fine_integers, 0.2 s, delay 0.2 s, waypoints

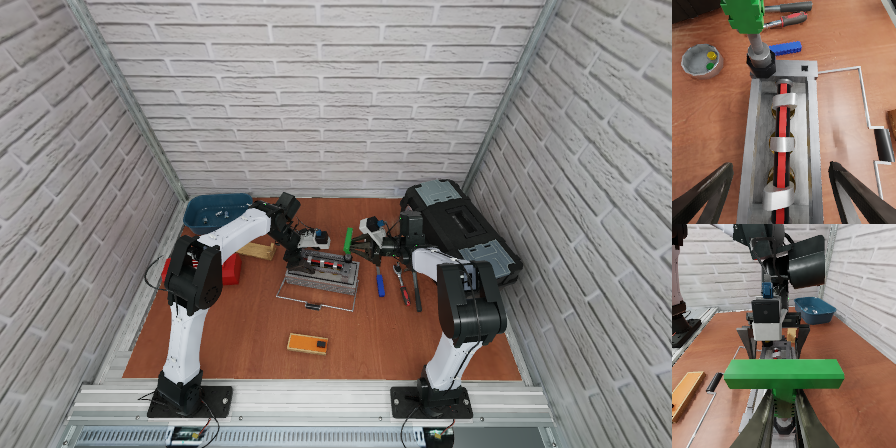R 377 -107 178, 18 96 -20, 98 -18 -1, 19. L 378 7 103, -11 -61 -79, -98 19 -1, 82. Camera -123 -59 886, 64 0 -77, 0 -100 1
37677,-10672,17787,-15046,-12445,-12240,1914,37750,651,10263,16352,-19888,5717,8229

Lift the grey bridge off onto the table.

37574,-10672,17934,-14927,-12419,-12215,0,37750,651,10260,16349,-19882,5643,7853
